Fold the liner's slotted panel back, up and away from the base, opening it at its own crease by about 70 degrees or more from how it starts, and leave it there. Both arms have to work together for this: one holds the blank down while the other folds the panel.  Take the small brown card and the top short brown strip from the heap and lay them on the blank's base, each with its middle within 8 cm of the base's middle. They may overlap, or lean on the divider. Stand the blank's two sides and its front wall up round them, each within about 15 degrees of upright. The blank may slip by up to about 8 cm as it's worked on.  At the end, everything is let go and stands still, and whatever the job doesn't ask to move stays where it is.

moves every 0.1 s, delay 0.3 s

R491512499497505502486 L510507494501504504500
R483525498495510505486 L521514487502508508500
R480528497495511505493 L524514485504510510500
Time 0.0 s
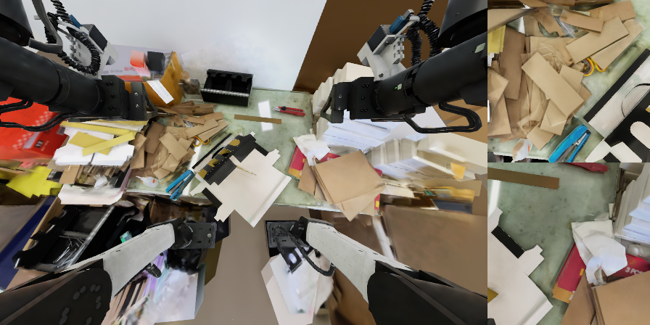C568 R561559309498588547600500504094 L440560309500588547600499502094

R481525497496515505486 L523507485508510512500
R482521498499518504486 L520506487509509514500
R484518498500518504493 L518507490508508513500
R484521499499519504486 L518509490508507513494
R484523500498521505486 L518510490509506513494
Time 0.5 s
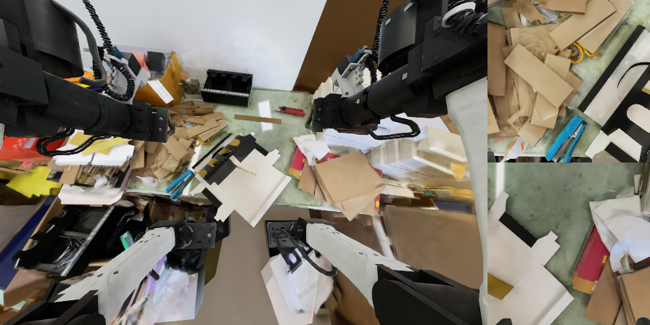C568 R552573308495593536600508495068 L450568302499588547599509485094

R485521500499519504492 L517509490508505512500
R484523499498519505485 L516508490509504512500
R482525500498520505485 L517508491510504512500
R483523501498518504493 L515508491509503511500
R482525501497518505486 L515508490509503511495
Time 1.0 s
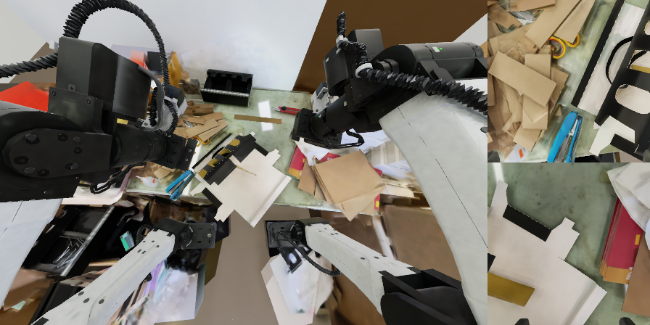C568 R543584306494596529596513476047 L461575295494586551591525468089

R481529502496519505486 L516509490510503511495
R483530502495518504493 L515508491509502510500
R480532501494518505486 L514509490510502510500
R478532502494519506486 L515509490510502511500
R479529501495517505492 L514512490508503511500
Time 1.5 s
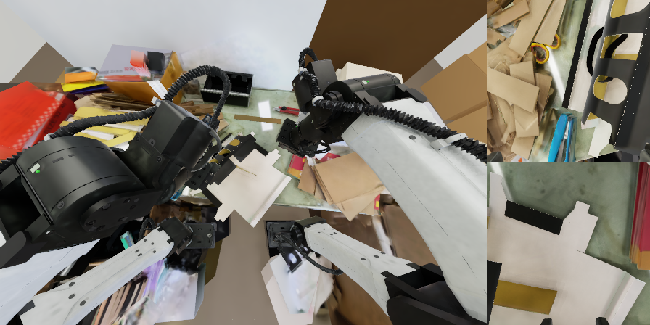C568 R535596304492597522589517458026 L473582288492582557579540454084

R480533500495515506493 L513513489508502512495
R480535500495515506493 L513514488508503513495
R482534499495513506500 L512512488508504513500
R486537501497509505500 L507513495508503511500
R491538502499506504500 L503515502508502511500
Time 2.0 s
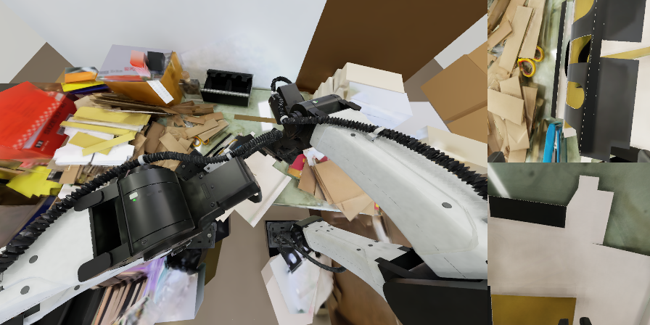C568 R528609304491598517579517441002 L484588282491576564567552448080

R493539502500503502500 L503516505508502510500
R494528503 L504510505507502507500
R494514504 L502508511507501503500
R495504504 L498507516506500501500
R496502501 L496508518505500502500
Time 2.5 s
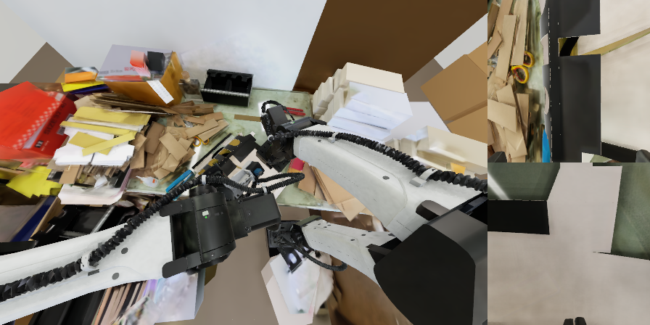C568 R526624303490599513574516434002 L488596280486573567556562445080

R497503497 L496505518505500502500
R498503496 L497503516505500501500
R498503495 L497502513504500501500
R499503495 L496501512504500501500
R500503496 L497501511504500501500
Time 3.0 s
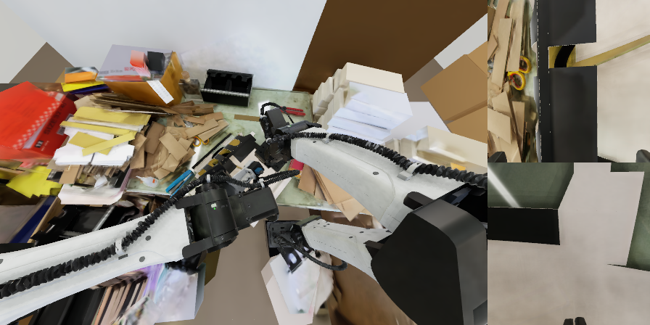C568 R525624305488598517573520435002 L488601284486572568556563446080

R501503497 L496502511504500502500
R501502498 L496501510503500502500
R501501498 L496499508503500501500
L496498505503500501500
L496498503
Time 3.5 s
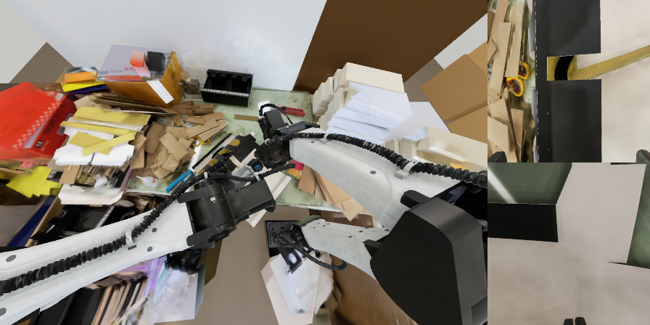C568 R524625304489598515573519434002 L488603287486571569556563447080

L495497503
L496496503
L495496503
L495496502
L496496502
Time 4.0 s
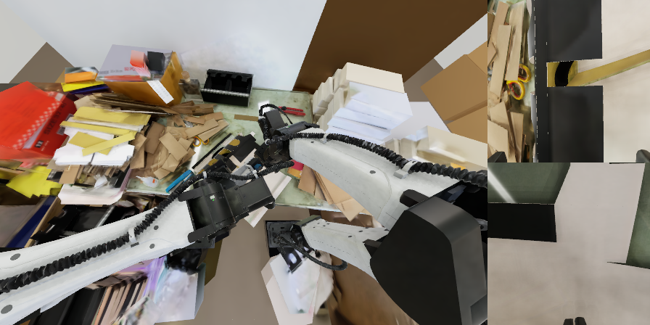C568 R524625304489598515573519434002 L488604288486570570556564446080

L497497502
L498499501
hold
hold
hold
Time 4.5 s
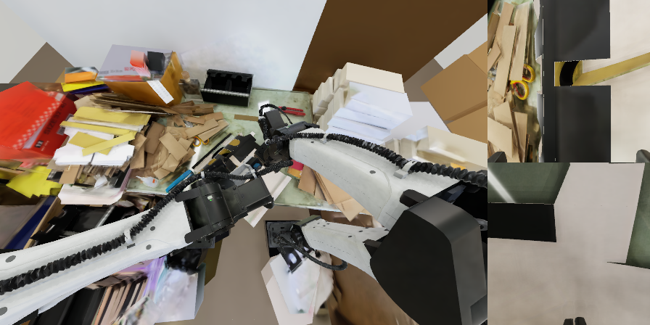C568 R524625304489598515573519434002 L487603288486569571556565448080

hold
R499510502 L498509508
R499518504 L496515514
R498520504 L498516516
R497514507 L505514515499502498495
R497506509504500502500 L510512514499503497495
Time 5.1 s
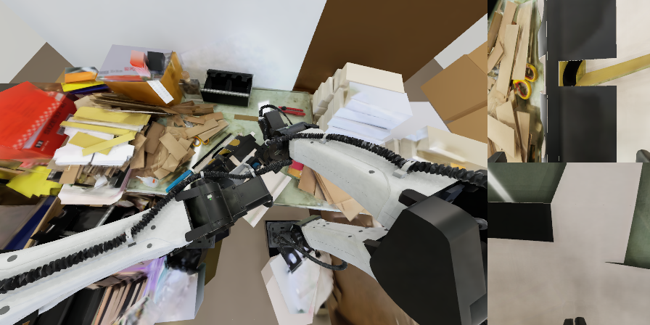C568 R525626303489598514573518434002 L486604290484568571555566449080

R497504508504499502500 L509513513499503497500
R498503506 L509514510498504497500
R498503506 L510513508498504496500
R498503505 L511512507497503496500
R499505504 L512510505497503496500
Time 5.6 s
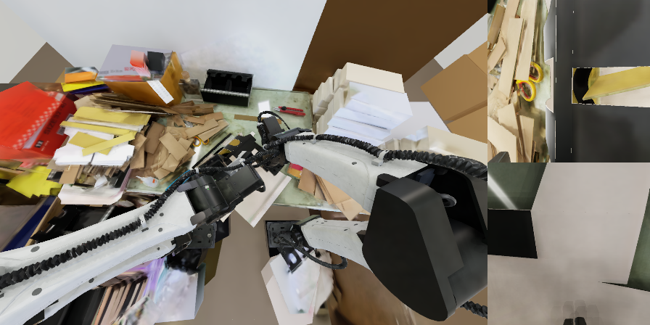C568 R525632303489598514573517434002 L483608295481567572555568451076

R499507504 L512508502497503496500
R499508504 L511506500497503496500
R499505504 L509507499497503497500
R499505504 L509507499497502497500
R499505504 L509507499497502497500
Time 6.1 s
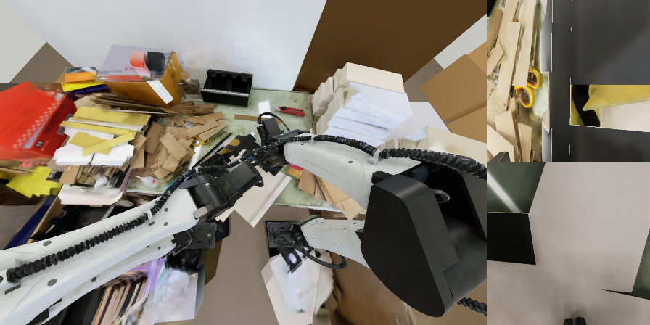C568 R524633304489598514573518434002 L483610297482566572554568451076

R499505504 L508505499497502497500
R499505504 L506503499498502497500
R499505504 L504501500
R499505504
R499505504
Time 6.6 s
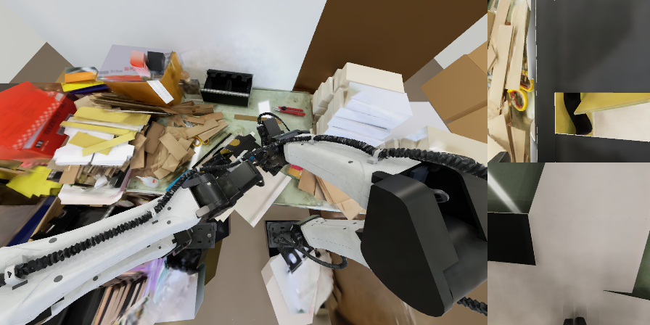C568 R524633304489598514573518434002 L485612297484569571555566448076

R499505504
R499505505
R499505504
R499505504
R499505504 L498498501500499501479
R499505504 L497497501500499501479
R499505504 L496495503500499500477
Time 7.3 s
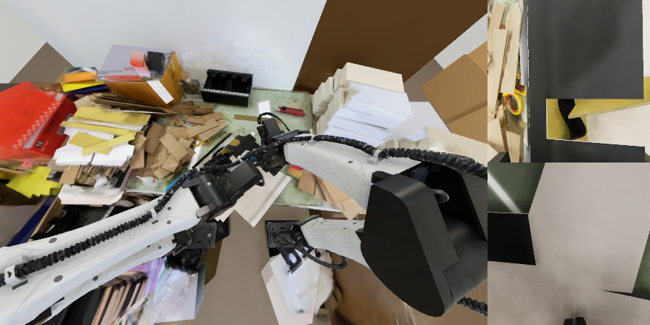C568 R524633304489598514573518434002 L486612297486569571555565448076

R499505504 L495493504500500500487
R499505504 L496493503500500500492
R499505504 L499496501498501498495
R499505504 L498491502493501492495
R499505504 L495487504488501486495
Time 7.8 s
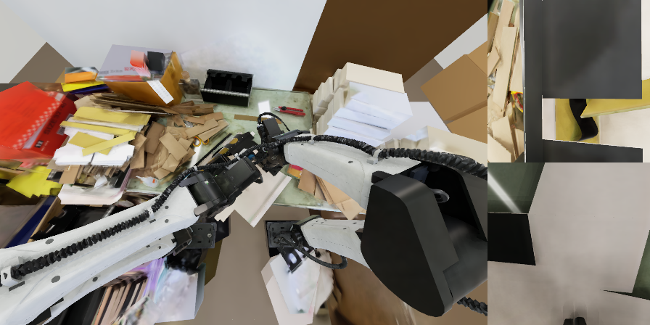C568 R524633304489598514573518434002 L484611299484568572554567449048

R499505504 L495483504484501482505
R499505504 L498481503483502480500
R500505503 L502482502482503479500
R500505503 L505482501482504477500
R500505503 L507482501482505476500
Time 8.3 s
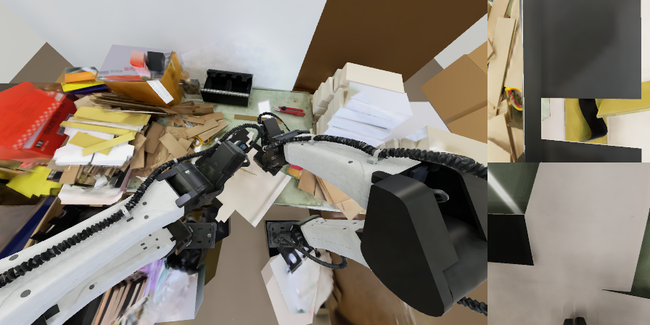C568 R524633304488598515573518434002 L479608302491578562564553444047

R500505503 L509481502483506475500
R500505503 L510483503483506475500
R500505503 L510484503483506475500
R499505503 L511484504484505474500
R499505503 L511484504484505473500
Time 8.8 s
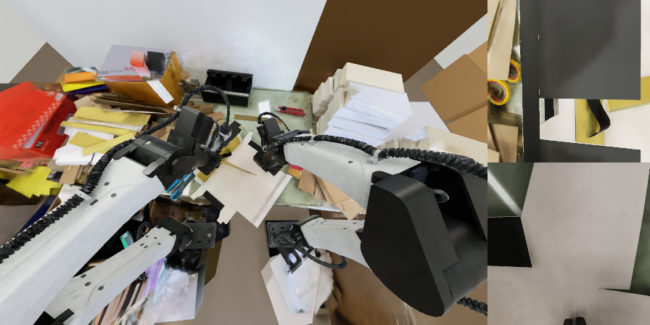C568 R524633304488598515573519434002 L474604304509590543575522437046

R500505503 L510486506485505473500
R500505503 L508488507485505474500
R500505503 L507491507488504477500
R500505502 L508493505490504480500
R500505502 L508493503492503483500
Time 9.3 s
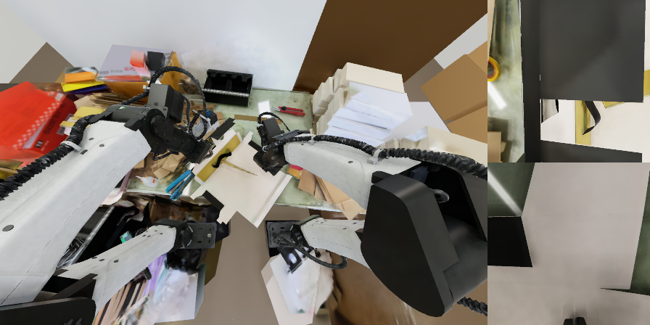C568 R524633304488598515573519434002 L470604308531592523576490436046

R500505502 L510490501495503486500
R500505502 L510490501497503489500
R500505501 L510492500498502491500
R500505501 L508494501497502492500
R500505501 L507495502497502492500
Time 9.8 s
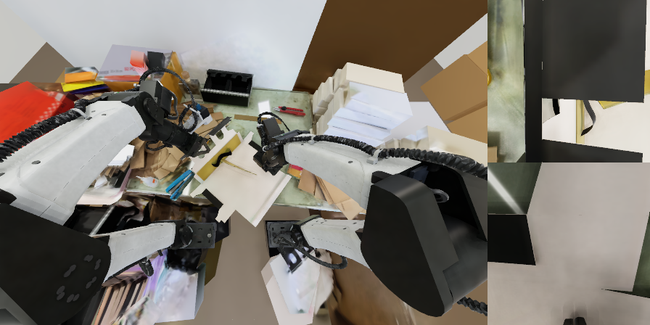C568 R524633304488598515573519435002 L468606311542589516574477437046

R500505501 L506497503498502493500
R501505501 L508495502498502493500
R501505501 L509494501498502493500
R500505501 L509494501498502494500
R500505501 L510493500498502494500
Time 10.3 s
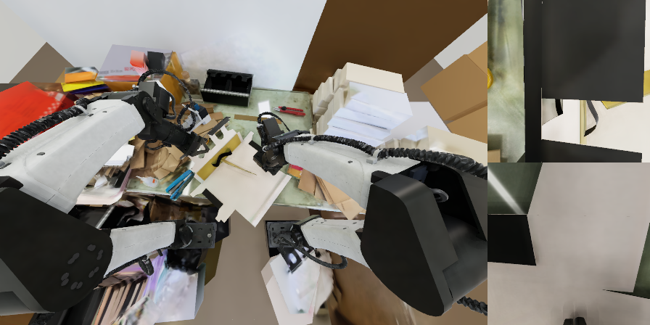C568 R524633304488598515573519435002 L467607312544589515573475437046

R500505501 L510493500499502494500
R500505501 L510493500498502494500
R500505501 L510493499498501494500
R501505501 L509494498498501495500
R501505500 L507495496498500495500
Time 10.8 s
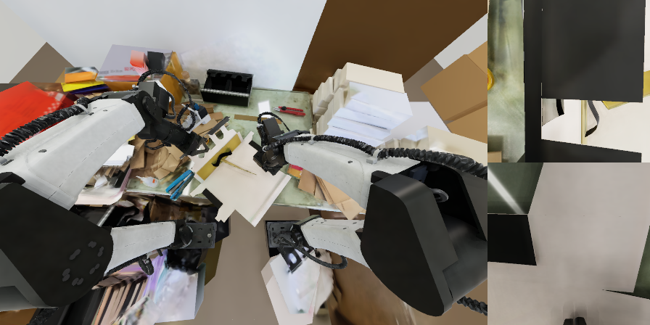C568 R524633304488598515573519435002 L467607312545588515573474436046

R501505500 L505496496498500496500
R500505500 L504497498
R500505500 L502499499
R500505500
R501505500
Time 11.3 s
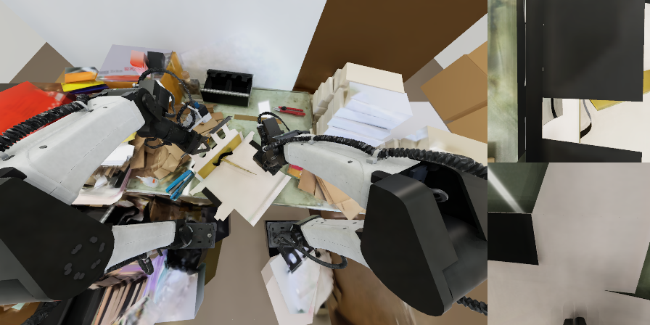C568 R524633305488598516573520435002 L469606312548587514571470436046

R501505500 L499500501501499501530
R501505500 L499500501501500501530
R501505500 L497502501501499502516
R501505500 L496503501501499503500
R500505500 L495503501500499504500
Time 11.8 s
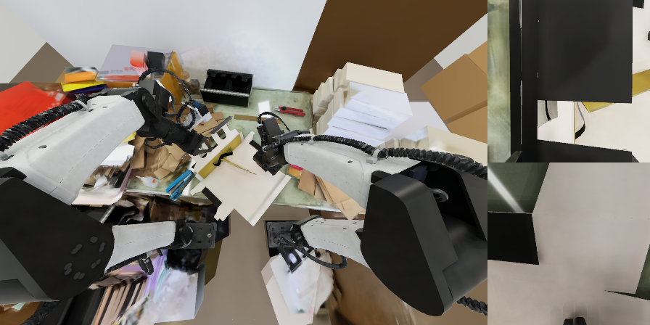C568 R524633305488598516573520435002 L470605312552585513570467436074

R500505500 L495503501501499504500
R501485500 L487489498501500504500
R501464500 L479475495501500504500
R511448499501500501513 L473464496500499503500
R520436499504500503513 L470460495500498503500
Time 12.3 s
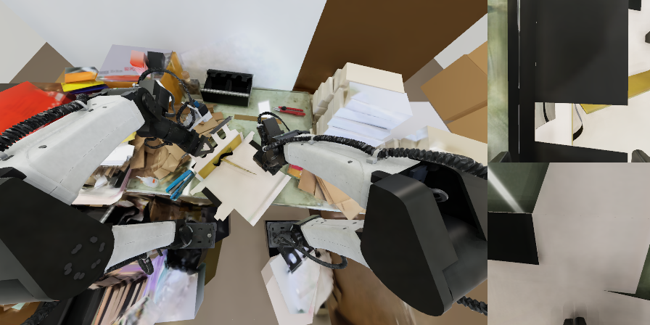C568 R524633305488598516573520435002 L470605312551585513570467437074

R532442493506500504527 L478472492498494504500
R538454489505499504520 L485484489495491505500
R534465487504497504510 L490492489494488505500
R533469487504496504521 L488490494495485506500
R532468487506495504521 L487488498496482507500
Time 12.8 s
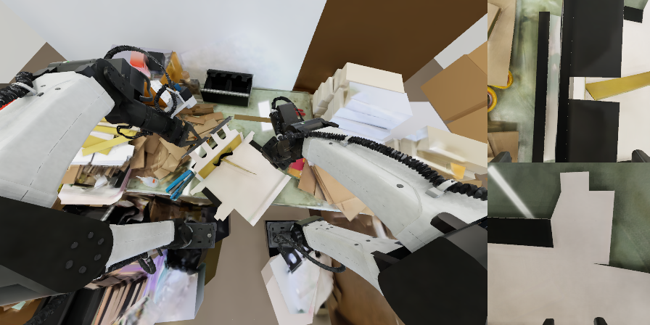C568 R532617305485597521570525433034 L462593313549586518575470441074

R530468488506495504510 L487488500497482507500
R529466489507494505520 L487488501497481507500
R529465490508494505520 L486488502497481507500
R528464492509494505511 L487488503498482507500
R527462492510493505521 L487488504498482507500
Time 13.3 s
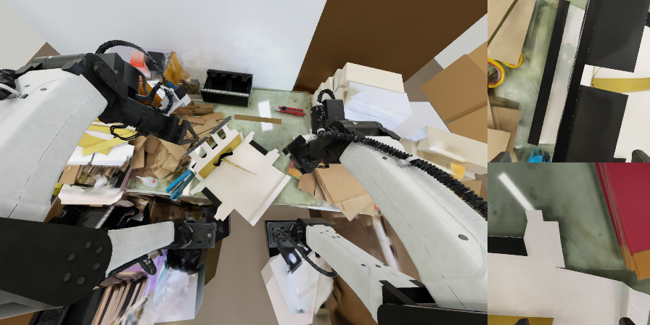C568 R547609301481595525567531432063 L459591313541589521586470458074

R527461492510492505521 L487489503498481507500
R525463492510493505510 L487489503499482507500
R513472493508492503500 L486489503498480508500
R500482495505492502500 L484489505498477509500
R494487497503493502500 L481490506498475510500
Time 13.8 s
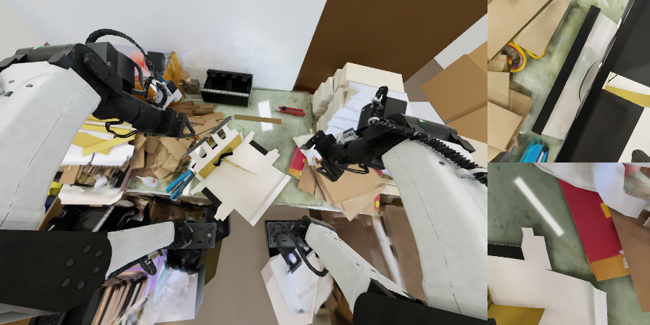C568 R562600298476591533563540434093 L455589314532592524594473480074

R495487500503495501500 L478493505498473510500
R496487501503497501500 L475497505497472510500
R497487502503497501500 L474499506497472510500
R498490501503498500500 L473502506497472511495
R498494500 L472506507497472511495
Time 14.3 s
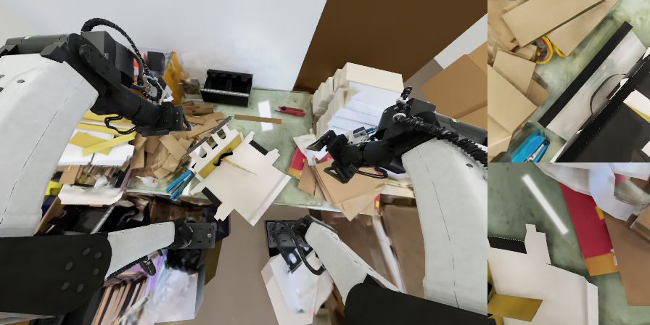C568 R563598297473590533566543438093 L451587316519595526597479508074

R499497499 L471510508496472511495
R500497500 L470512509496472511500
R501498500 L471512510497474511500
L473509511499476511500
L475506510500479510500
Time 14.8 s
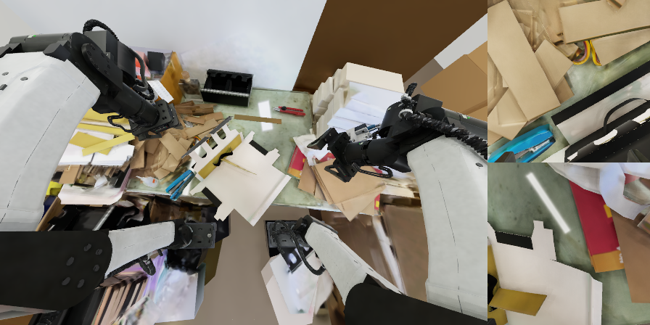C568 R562595297471589534567544440093 L444590316503598522591488539068

L479503509501485509500
L481502509501488508500
L481502509501489508500
L481502509501488508500
L480502509500488509500
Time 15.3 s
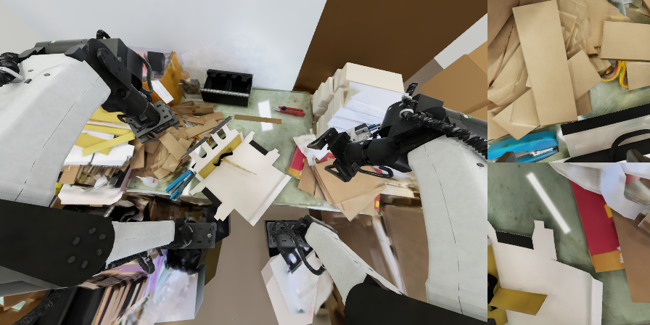C568 R562595297471589535567544441093 L440593317494598518581495558068

L480502509501488509500
L482500508501490508500
L485499506501493507500
L487498506501496507500
L487498506501497506500
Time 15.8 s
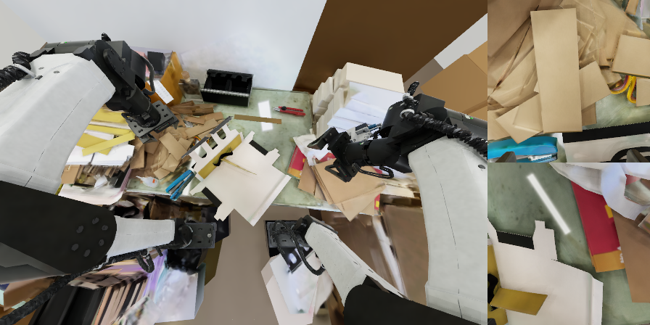C568 R562595297472589535567545441093 L437595318489598515575498566068

L488498506501497506500
L488498506501498506500
L490499504501498505500
L492499503501499504500
L495499502
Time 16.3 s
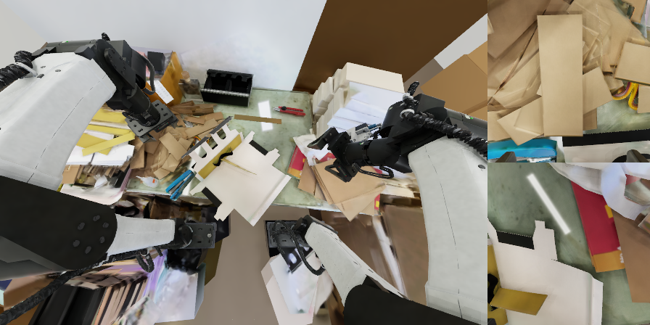C568 R562595297472589535567545441093 L436595319486598515573500569068

L497500501
hold
hold
hold
hold
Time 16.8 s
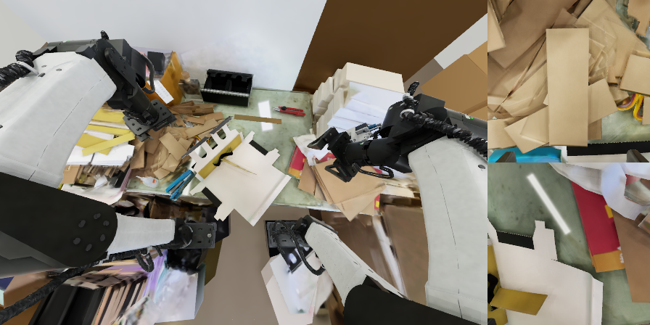C568 R562595297472589535567545441093 L434594319483597515572502570068

hold
L501515499495500495500
L501531497490500490500
L502532497490500489500
L506537496489502485500
L510537495489503483500
L511535494489504484500
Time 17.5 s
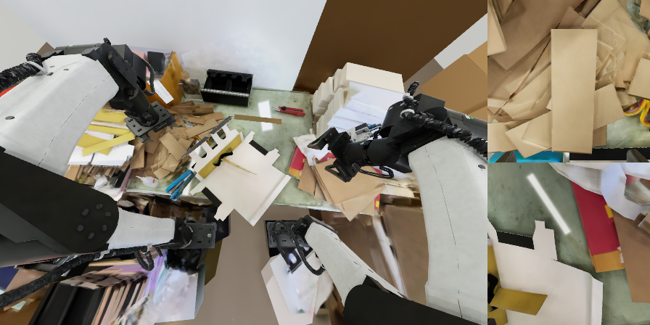C568 R562595297472589535567545441093 L431601320485599508569505572068

L512533494492504487500
L513527495496504490500
L513519494498504492500
L512521493497503493500
L511521493497503493500
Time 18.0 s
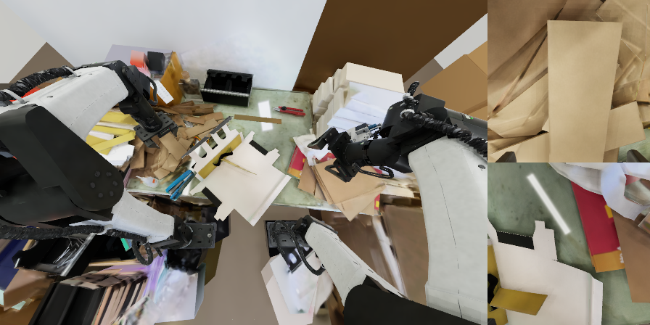C568 R562595297472589535567545441093 L430611320495600499569504572068

L510522492497503494500
L510519492497503494500
L510516492497502494500
L510515492497502494500
L510517491497502494500
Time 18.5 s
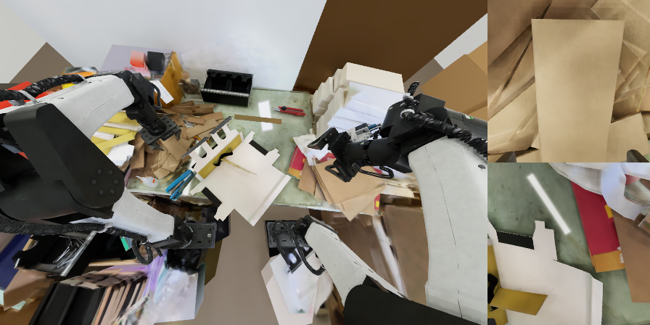C568 R562595297472589535567545441093 L431617320497600499570503571068

L510519490496502494500
L510518490497502494500
L510515491497502495500
L510511491497502495500
L510509492497502495500
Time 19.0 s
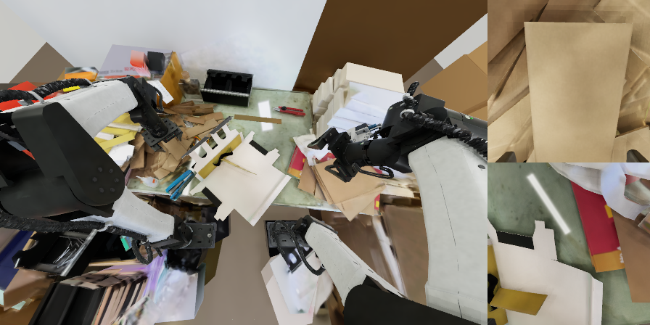C568 R562595297472589535567545441093 L431620320497600499570502571068

L510508491496502495500
L511508490496503494500
L511508490496503494500
L510507490496502495500
L507505492497502496500
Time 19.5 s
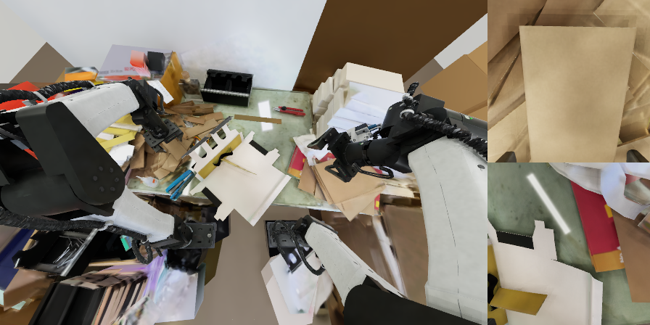C568 R562595297472589535567544441093 L431621321498600500570502571068

L505502494498501498500
L503501496
L502500497
L501499498
L501499498
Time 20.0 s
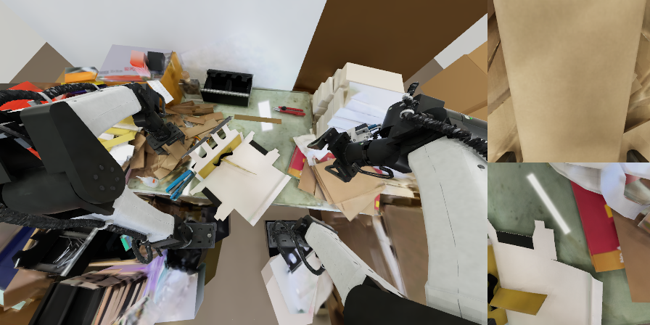C568 R562595297472589535567544441093 L433623319502600497571501570068

L500499498
hold
hold
hold
hold
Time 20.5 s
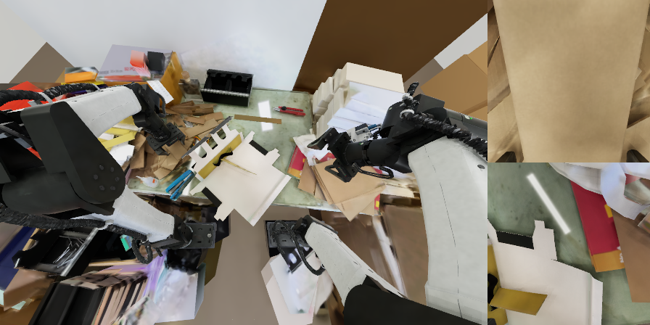C568 R562595297472589535567544441093 L433623318502600497571501570068

L500499500500500500495
L500499500500500500495
L500499501500500500490
L500499501500500500490
L499499501501500500490
L500499502501500500490
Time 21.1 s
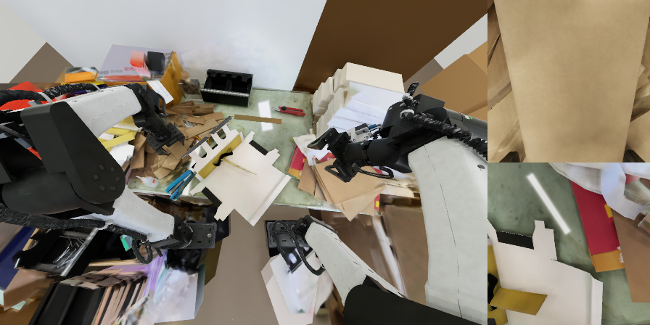C568 R562595297472589535567544441093 L433623318502600496571501570061

L500499502501500500490
L502500503501501501490
L502500503501501501490
L502500504501501501490
L502500504501501501490
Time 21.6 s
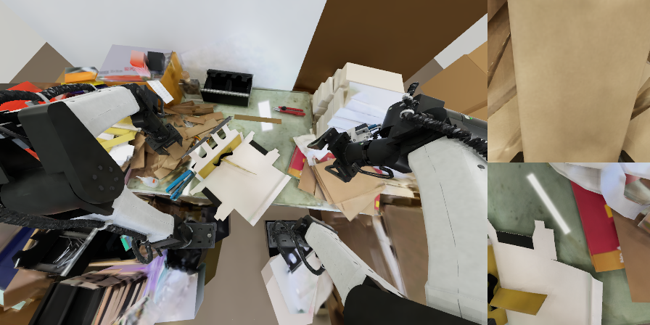C568 R562595297472589535567544441093 L433623317503600496570501571052

L502500504501501501495
L502500504501501501495
L502500504501501501495
L502500504501501501505
L502500504
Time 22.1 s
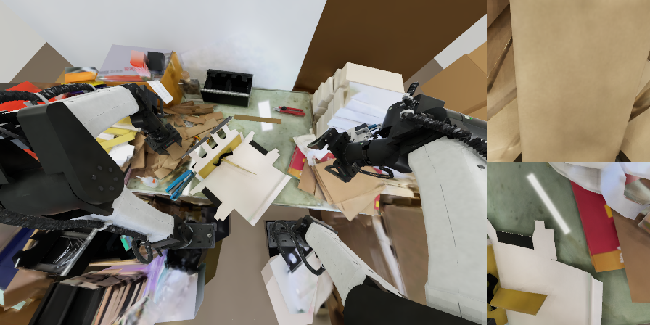C568 R562595297472589535567544441093 L433623317504600496570501571050

L502500504
L502500504
L502500504
L502500504
L502500504
L502492504
L502483504
L502474504
L501467505
L500458506503509501500
L500452504503518501500
L500447502503524501500
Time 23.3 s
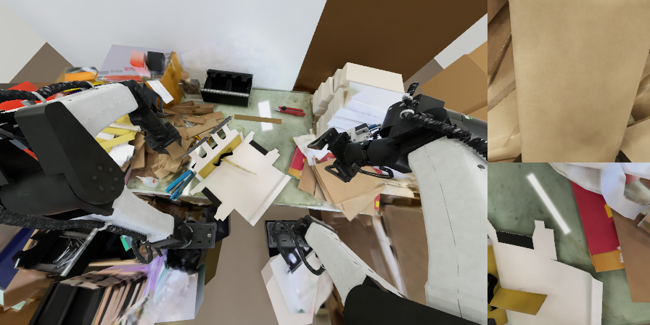C568 R562595297472589535567544441093 L433619317504600494571501571050

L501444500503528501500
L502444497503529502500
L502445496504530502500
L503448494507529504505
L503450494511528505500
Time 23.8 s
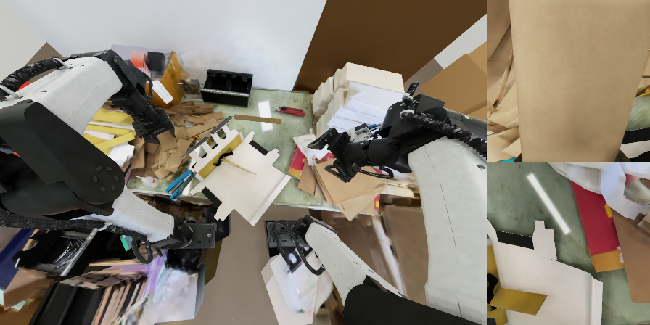C568 R562595297472589535567544441093 L433605320503600495584500555048

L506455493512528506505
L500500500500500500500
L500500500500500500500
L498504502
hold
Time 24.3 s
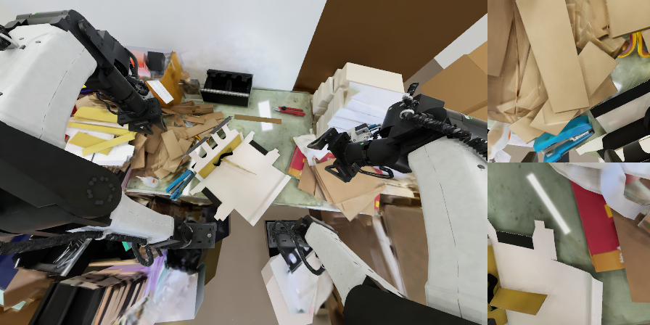C568 R562595297472589535567544441093 L434591318502600501596498526040

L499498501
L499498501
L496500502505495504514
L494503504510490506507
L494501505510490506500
